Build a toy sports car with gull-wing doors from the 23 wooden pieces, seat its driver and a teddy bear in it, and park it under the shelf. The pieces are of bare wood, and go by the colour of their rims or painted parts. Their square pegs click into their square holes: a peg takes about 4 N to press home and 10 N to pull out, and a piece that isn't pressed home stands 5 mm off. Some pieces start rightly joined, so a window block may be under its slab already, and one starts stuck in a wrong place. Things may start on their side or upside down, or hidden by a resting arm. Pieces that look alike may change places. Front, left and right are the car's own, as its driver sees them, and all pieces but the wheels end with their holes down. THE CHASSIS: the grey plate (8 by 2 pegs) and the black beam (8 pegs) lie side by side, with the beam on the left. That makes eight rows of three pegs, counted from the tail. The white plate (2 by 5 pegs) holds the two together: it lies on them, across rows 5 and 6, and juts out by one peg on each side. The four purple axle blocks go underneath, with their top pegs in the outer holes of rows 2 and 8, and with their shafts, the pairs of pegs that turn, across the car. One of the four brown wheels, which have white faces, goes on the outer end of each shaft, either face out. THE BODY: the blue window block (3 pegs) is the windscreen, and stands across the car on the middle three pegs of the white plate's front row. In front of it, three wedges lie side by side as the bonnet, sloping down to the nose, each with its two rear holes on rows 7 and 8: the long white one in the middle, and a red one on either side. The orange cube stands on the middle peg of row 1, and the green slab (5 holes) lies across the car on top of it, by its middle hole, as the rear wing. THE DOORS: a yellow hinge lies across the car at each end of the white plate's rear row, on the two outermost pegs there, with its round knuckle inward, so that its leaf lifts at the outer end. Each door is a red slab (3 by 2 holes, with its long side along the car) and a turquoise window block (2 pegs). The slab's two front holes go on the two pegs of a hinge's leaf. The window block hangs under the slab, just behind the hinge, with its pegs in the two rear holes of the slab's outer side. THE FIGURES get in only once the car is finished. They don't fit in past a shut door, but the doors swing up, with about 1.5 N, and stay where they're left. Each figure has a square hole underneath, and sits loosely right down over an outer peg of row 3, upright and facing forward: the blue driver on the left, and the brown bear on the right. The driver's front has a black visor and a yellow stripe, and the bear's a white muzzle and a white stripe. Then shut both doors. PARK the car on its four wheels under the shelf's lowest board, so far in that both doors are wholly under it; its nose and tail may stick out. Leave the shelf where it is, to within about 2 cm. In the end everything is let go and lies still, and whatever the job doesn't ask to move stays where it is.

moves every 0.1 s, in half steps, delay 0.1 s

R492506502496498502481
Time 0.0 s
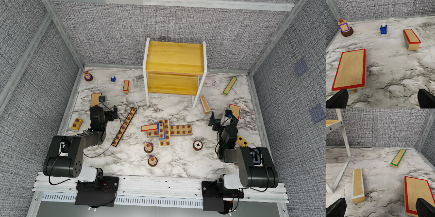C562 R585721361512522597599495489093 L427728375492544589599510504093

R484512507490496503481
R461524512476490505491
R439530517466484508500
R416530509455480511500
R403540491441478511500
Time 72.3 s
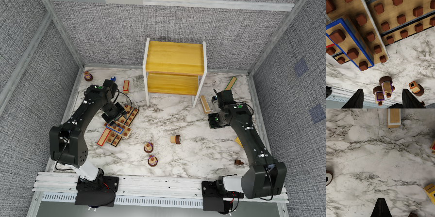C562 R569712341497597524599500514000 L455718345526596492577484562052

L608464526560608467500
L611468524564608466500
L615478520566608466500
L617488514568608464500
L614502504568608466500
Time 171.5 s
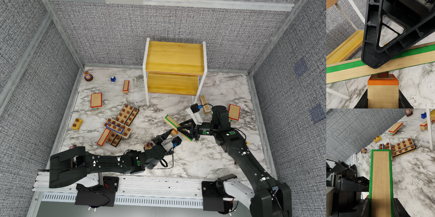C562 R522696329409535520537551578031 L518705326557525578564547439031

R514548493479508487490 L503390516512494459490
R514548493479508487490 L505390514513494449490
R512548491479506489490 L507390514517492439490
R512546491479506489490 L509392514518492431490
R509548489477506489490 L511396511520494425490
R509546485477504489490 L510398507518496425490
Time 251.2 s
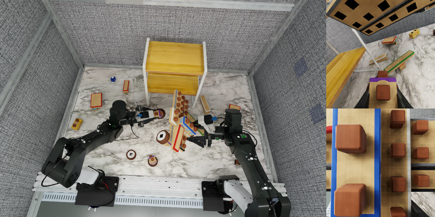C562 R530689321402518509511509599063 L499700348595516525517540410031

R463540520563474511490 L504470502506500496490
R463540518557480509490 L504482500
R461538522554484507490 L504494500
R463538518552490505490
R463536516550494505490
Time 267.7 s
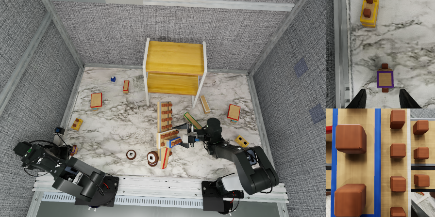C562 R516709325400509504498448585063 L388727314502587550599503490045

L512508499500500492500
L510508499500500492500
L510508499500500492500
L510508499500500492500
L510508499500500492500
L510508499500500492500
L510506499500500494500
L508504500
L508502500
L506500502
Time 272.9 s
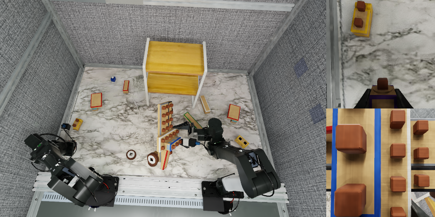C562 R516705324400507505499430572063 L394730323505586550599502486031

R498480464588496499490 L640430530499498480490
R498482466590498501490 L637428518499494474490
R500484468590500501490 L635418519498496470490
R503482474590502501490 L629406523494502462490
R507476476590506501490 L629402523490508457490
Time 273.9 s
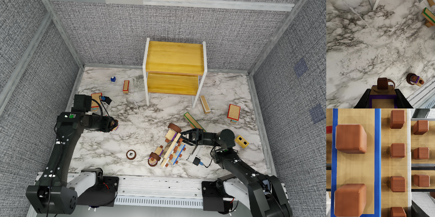C562 R521686317401493510504404473063 L452699336551581529583461460031

R562424539468530532490 L660414525455536446490
R550438527464520530490 L663424521451536449490
R541446522465516526490 L667430513449538449490
R527458517473512522490 L670442501445536451490
R519466515479510517490 L670450491443536453490
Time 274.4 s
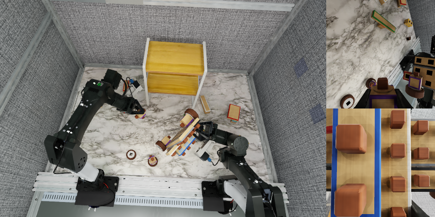C562 R531675321404483524513402482063 L485688345574566491557430458031

R511478515483508513490 L655464475446530461490
R511486519485510511490 L640472464448526467490
R509490522489510511490 L598476455463514476490
R507492522489510511490 L568476454477506481490
R507492524491512511490 L536474468489500485490
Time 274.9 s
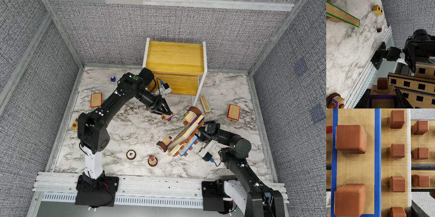C562 R532672320405482524515402486063 L513688340579546459538412473031

R507494526489512511490 L521470481497498486490
R507496526488512509490 L512458493503498486490
R507496526486512509490 L506456496505498486490
R508496528486512509490 L502460496503500488490
R508496528487512511490 L500464494503500488490
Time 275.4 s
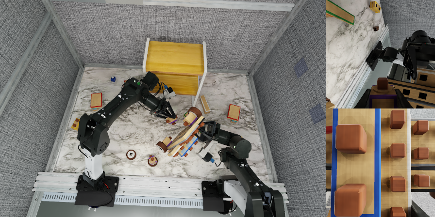C562 R532672319405481523515402485063 L517690337579544458538410477031

R508494528489512511490 L500464492503502488490
R508494528489512511490 L500464492503502488490
R508496528488512509490 L500464492503502488490
R508496528486512509490 L500464492503502488490
R508496528486512509490 L500464492503502488490
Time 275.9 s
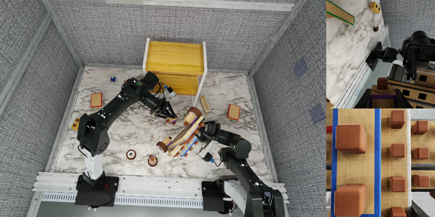C562 R532672319404481523515402485063 L517690338580544459538410478031

R508496528487514511490 L498464492503502488490
R508494528487514511490 L498464492503502488490
R508494528489514511490 L498468492503502490490
R510494528489514511490 L498474494504502492490
R510494530487514511490 L500478496504500492490
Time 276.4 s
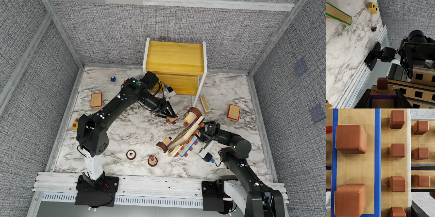C562 R532672319404482523515402485063 L517688337580543458536410477031

R508494528487514511490 L500478496504500492490
R508494528489514511490 L498478496504500492490
R508496530489514511490 L498476496504502492490
R510496530487514511490 L498478496502502494490
R510496530489514511490 L498478496502502494490
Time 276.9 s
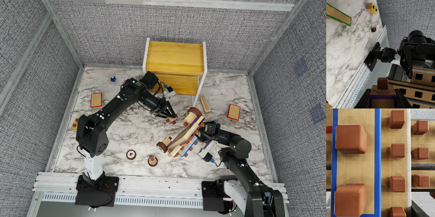C562 R532672319404482523515402485063 L517688337581542459536410477031

R508496528489514511490 L498478496502502494490
R508496530487514511490 L500478496504502492490
R508496530487514511490 L500476496504502492490
R508496530487514511490 L500478498504502492490
R508496530487514511490 L500478498504502492490
R510496530487514511490 L500478498504502492490
R510496530487514511490 L500478498504502492490
R510496530489514511490 L500478498504502492490
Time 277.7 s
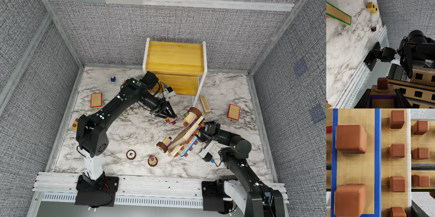C562 R532672319404482523515402485063 L517688337581542459536409478031

R508496528489514511490 L500478498504502494490
R508496528489514511490 L500482498504500496490
R508496528489514511490 L500484498
R510496530489514511490 L498486500
R510494530489514511490 L498490500
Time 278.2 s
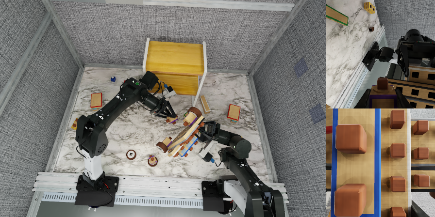C562 R532672319404482523515402486063 L517686336581541458534409477031

R510494528490514509490 L500492502
R507494526490514509490 L500494500
R507492526492514508490 L500494500
R507490524494514508490 L500494502
R509488522496514508490 L500492502
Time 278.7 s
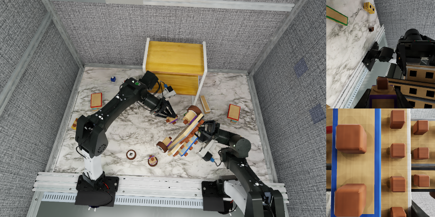C562 R532673320405482524516402490063 L517686336581541458534409477031

R509488522498512508490 L500492502
R509486520500512508490 L500492502
R507486520500512508490 L500492502
R507486520500512508490 L500492502
R507488520498512508490 L500494502
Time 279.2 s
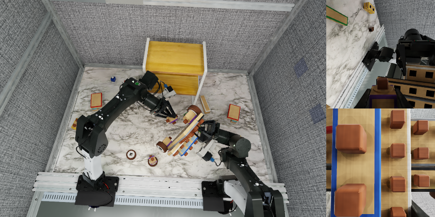C562 R532673320405482524516402490063 L517686336581541458534409477031

R507488520498512508490 L500494500
R507488520498512508490 L500496500
R507488520498512508490 L500496500
R507488520498512508490 L498496500
R507488518498512508490 L498496500
R507490516500510506490 L500496500
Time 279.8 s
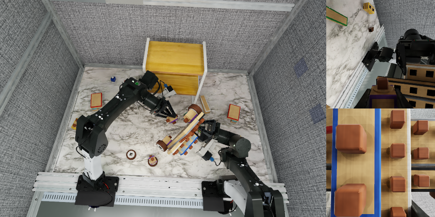C562 R533673321405481526517402490063 L517685336581541459534409476031

R505494510500506504490
R502496506
R502496504
R500496504
R500496504
R500496502
R502498504 L501502490502502498490
R502498504 L505508480
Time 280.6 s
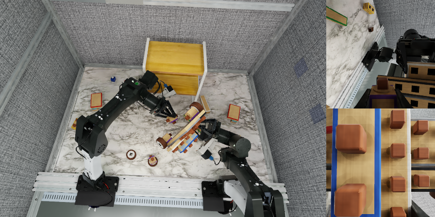C562 R533672322407480529518402490063 L517685336582541459533409476031

R502498504 L506516470502502496490
L510524459
L514524469
R500496502 L517520483
L514516495
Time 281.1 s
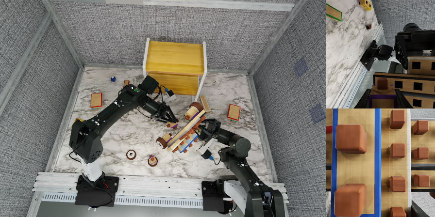C562 R533672323407480529518402490063 L518686330582539458531408475031

R500496500 L506516500
R502496502 L502516500
L500516498
L500516498
L500518496
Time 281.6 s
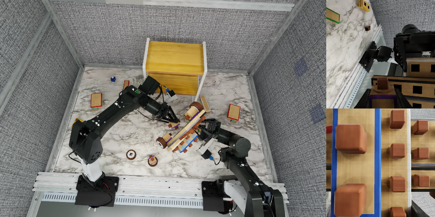C562 R533672323407480529518402490063 L519686330583539459530408474031

L500518496
L500518496
L500518496
L500518496
L500514496
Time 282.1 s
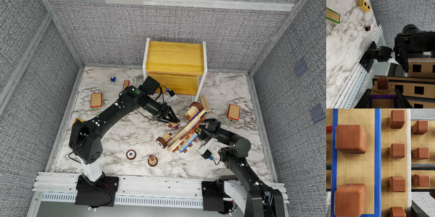C562 R533672323407479529518402489063 L519686330583539459530408475031

L500510500
L500508500
L500508500
L500508500
L500508500
L500508500
L500508500
L500506500
L500506502
L500504502
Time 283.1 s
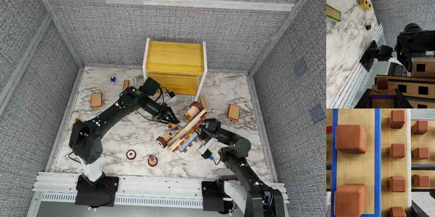C562 R533672323407479529519402489063 L519687330582539458531408475031

L500504502
L500504502
L500504502
L500504502
L500504502
L502504502
L504502502
L504502500
L504502502
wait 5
L502502500
L504504498
L504504496
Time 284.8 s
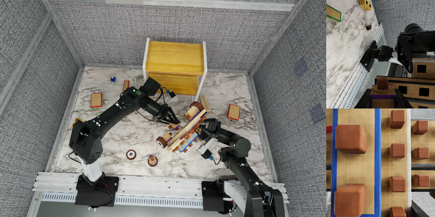C562 R533672323407479529519402489063 L520687330582539459531408475031

L504506494
R500498502500502502490 L503506488500502500490
R502494504502504502490 L505504484498504500490
R504490508502506504490 L505502480
R505486510504508504490 L505500478496506500490
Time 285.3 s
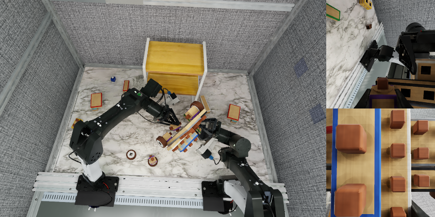C562 R533672323407479530519402489063 L521689329582540458531408475031

R502492506504506504490 L509490479498506496490
R498496502502502502490 L511482481500508492490
R496500500500500500490 L515476483501508490490
R496506498498498500490 L519470485503508488490
R496508496496496498490 L519468485503508486490
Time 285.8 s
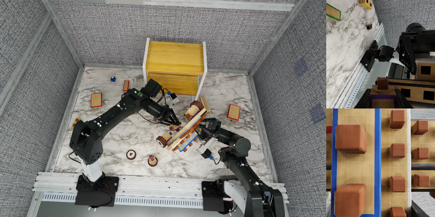C562 R533672323407479530519402491063 L521689329582540458532409475031

R494510494496496498490 L519464485503508486490
R494508492 L513468485501508488490
R494508492 L513468485501508488490
R494508494 L511470485499502482490
R496506494500496498490 L507474484495494478490
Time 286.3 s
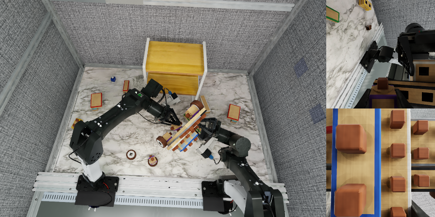C562 R534672324407480531519402492063 L522689329582539458531409474031

R496502496502498500490 L505476482493490474490
R496498496 L505476482491488474490
R500492502506504502490 L505478484487488475490
R502488504508506504490 L505480484487490477490
R506480508512510505490 L507484478485492479490
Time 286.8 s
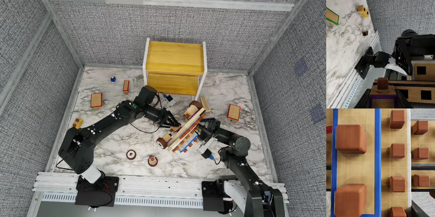C562 R533673323406481529518402494063 L521690327589531467526405483031

R509472514514514507490 L506490472483494479490
R513464517519520511490 L510494461485504487490
R517456523523524513490 L511498453488514495490
R520452527523526515490 L515500449492520498490
R522452529521526517490 L515504441492524498490
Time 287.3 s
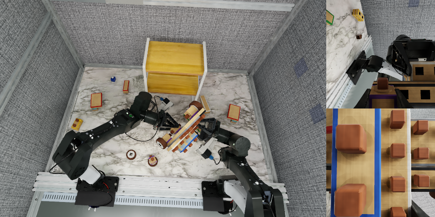C562 R533673323406480529518402493063 L521691326594522472521402492031

R524456529519526519490 L513504443492522496490
R524458529515528519490 L511504443494520496490
R522458529513528517490 L509506441496522498490
R518458529513528513490 L507508440496522502490
R518456529515526511490 L509506441494524504490
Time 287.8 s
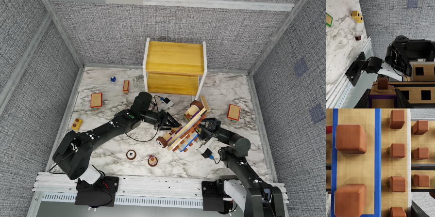C562 R533672324407479530519402491063 L522690327594521473520402491031

R516456531517524509490 L509506443492526506490
R516456529521522509490 L509508443488526505490
R513458525525522509490 L509510443484526505490
R515464521525522511490 L507516440482526503490
R515464519525524511490 L507516440480524501490
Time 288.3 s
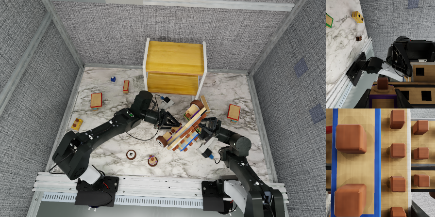C562 R534671324407479530519402491063 L522689327594523474521403490031

R515464519521526511490 L507516438484524501490
R515466521517526511490 L507518438486522501490
R517466525517526513490 L507516438486524501490
R518468529515524513490 L507518440488524503490
R513476521511518511490 L503514454492520502490
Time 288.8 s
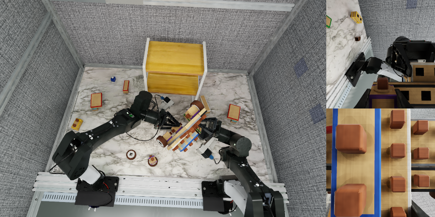C562 R534671323407479530518402489063 L522689327594522474520402490031

R509486514508512508490 L502512468494514502490
R502496504504506504490 L499506484498508500490
R498506494500498500490 L498502500502502500490
R498506494
R500506494 L498504498
R498506494 L498502498
R498506494 L498502496
R498506494 L498502496
R500506494 L498502498
R498506494 L498502496
R498506494 L498502496
R498506494 L498502498502502500515
R500506494 L498502498502502500515
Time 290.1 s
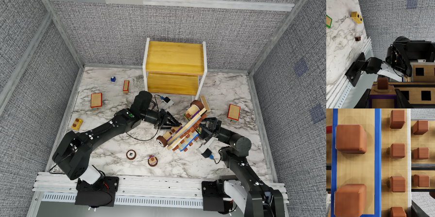C562 R534671324407479530518402490063 L522689327594522474520402491031

R500506494 L498502498502502500514
R498504494
R498506494
R498506494
R498506494
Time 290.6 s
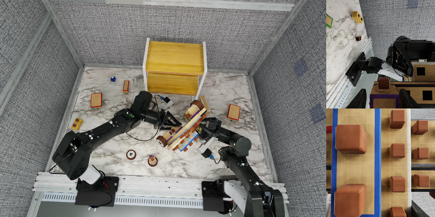C562 R534671324407479530519402490063 L522689327594522474520403490045

R498504492
R502504498496500502490 L488496503
R506504504490500505490 L476492507
R519504515472500510490 L445488515500496502500
R529502524461502514490 L415482527504492504500
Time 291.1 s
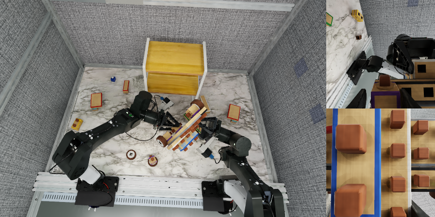C562 R534671324407479531520402493063 L520690327594523473521403490045

R544498534445502521490 L391508516526482529500
R550492535435498526490 L382540501543474552500
R550486533430496532490 L372572471556480577500
R546486528428492536490 L357596458559486593500
R527480515434488542490 L354614428552506603500
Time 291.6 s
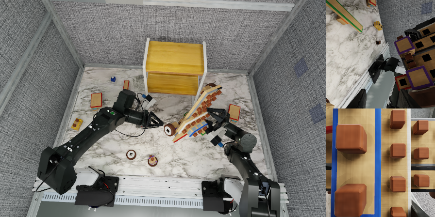C562 R545671335414479546536411527063 L501691328589545492541413474045

R515474509439488547490 L354626404542520610500
R494460498447486557490 L367622373532542608500
R482444497455490563490 L374612355526558605500
R467436488462492570490 L382592352523572595500
R461432480466496574490 L384578354521578589500
